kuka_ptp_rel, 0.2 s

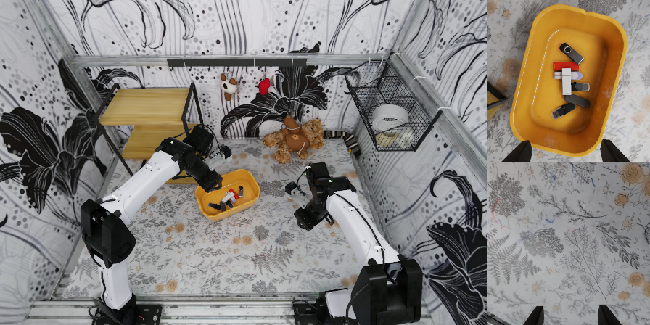R joints 8 79 65 -67 -5 -29, 254 -254 132, 15 12 -98, 61 -80 -1, 44. L joints -29 112 111 -67 9 19, 380 49 182, 24 -29 -93, -78 -63 0, 59. Camera -111 -72 883, 63 2 -78, 0 -100 -3

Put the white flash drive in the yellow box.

END
